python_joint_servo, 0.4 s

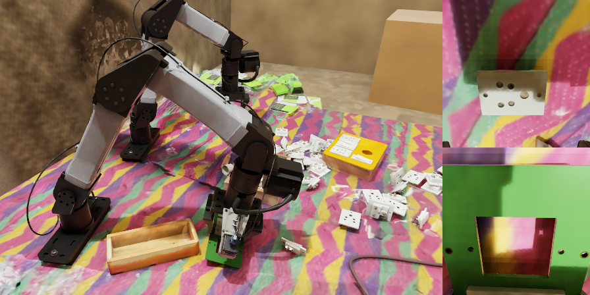R joints 3 122 85 -66 -4 91, 336 -169 22, -22 7 -97, -98 -4 22, 75. L joints 33 104 72 -59 0 -67, 268 377 67, -1 -1 -100, 98 17 -1, 87. Camera 404 -706 542, -13 86 -49, 99 15 0
right.servo_j([0.053, 2.122, 1.477, -1.147, -0.078, 1.580])
right.gripper.move(0.075)
left.servo_j([0.583, 1.813, 1.259, -1.027, -0.001, -1.161])
left.gripper.move(0.087)

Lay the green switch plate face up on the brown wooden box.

right.servo_j([0.042, 2.004, 1.556, -1.308, -0.069, 1.439])
right.gripper.move(0.056)
